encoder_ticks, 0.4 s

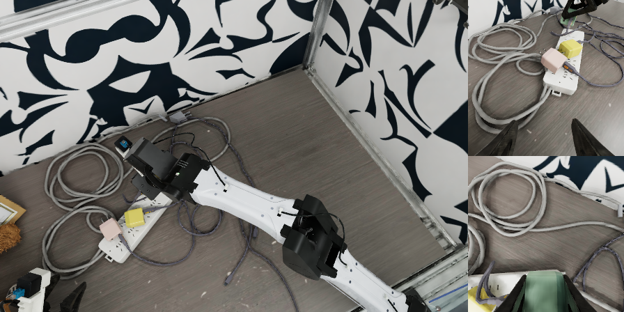R joints 35 148 139 -40 5 6, 552 51 91, 59 29 -75, 45 -89 1, 41. L joints 16 94 44 0 48 39, 384 290 83, 62 -58 -52, -67 -74 2, 65. Camera 164 -9 776, 43 -20 -88, -45 -89 -1
2442,3727,3632,1590,2109,2115,41,2234,3116,2553,2048,2593,2497,65

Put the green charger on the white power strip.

2440,3741,3594,1630,2105,2114,0,2234,3116,2553,2048,2593,2497,66
